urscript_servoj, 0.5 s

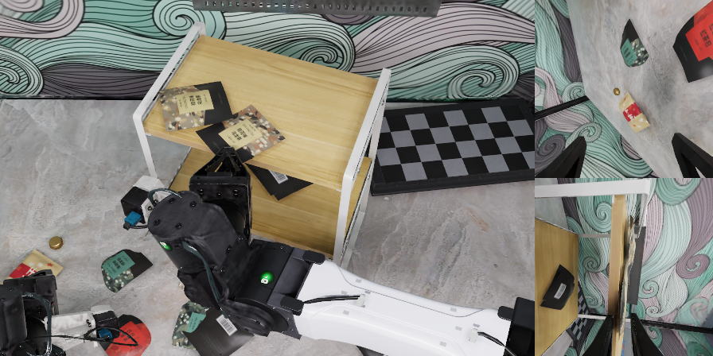R joints 65 102 90 -10 66 -71, 327 48 342, 99 -4 -15, 15 2 99, 17. L joints 3 33 19 -25 0 90, 237 316 114, 77 5 -64, -64 -4 -77, 90. Camera -126 0 924, 59 0 -81, 0 -100 0
servoj([1.1344, 1.7816, 1.5792, -0.1801, 1.1593, -1.2436]) # right
rq_move(206) # right
servoj([0.0468, 0.5803, 0.3293, -0.4384, 0.0037, 1.5738]) # left
rq_move(0) # left

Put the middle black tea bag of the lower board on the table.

servoj([1.1403, 1.7212, 1.6006, -0.2649, 1.1626, -1.2210]) # right
rq_move(255) # right
servoj([0.0468, 0.5788, 0.3293, -0.4384, 0.0036, 1.5737]) # left
rq_move(1) # left
